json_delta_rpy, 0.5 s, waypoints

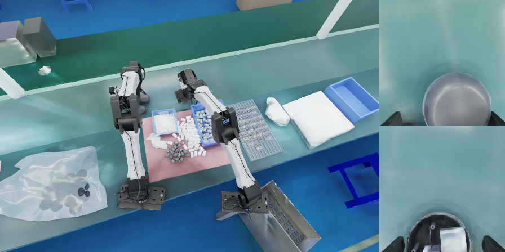R 549 82 22, 45 25 -86, 48 -87 0, 78. L 478 367 38, 5 33 -94, 99 12 9, 83. Camera -151 32 940, 48 1 -88, 7 -100 2

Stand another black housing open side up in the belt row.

{"right": {"position": {"x": -9.3, "y": -4.9, "z": 57.9}, "rotation": {"roll": 0.0, "pitch": 0.1, "yaw": 0.0}, "grip": 0.82}, "left": {"position": {"x": 18.9, "y": 6.9, "z": -3.3}, "rotation": {"roll": 4.6, "pitch": -7.9, "yaw": 1.5}}}
